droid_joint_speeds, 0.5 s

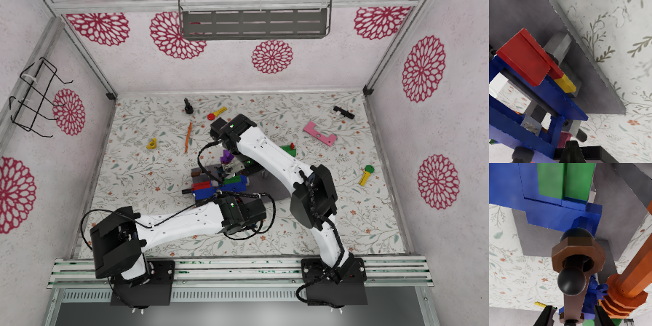R joints 44 126 118 -92 17 -62, 311 -72 149, 10 -32 -94, 96 29 1, 28. L joints -68 102 70 -62 -34 42, 195 60 98, 50 26 -82, -83 42 -37, 0. Camera -42 -35 905, 44 1 -90, -1 -100 -2

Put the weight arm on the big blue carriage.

[-0.18, -0.32, -0.05, -0.01, -0.15, 0.10, 0.69, -0.02, -0.01, 0.03, -0.08, 0.00, -0.03, 1.00]
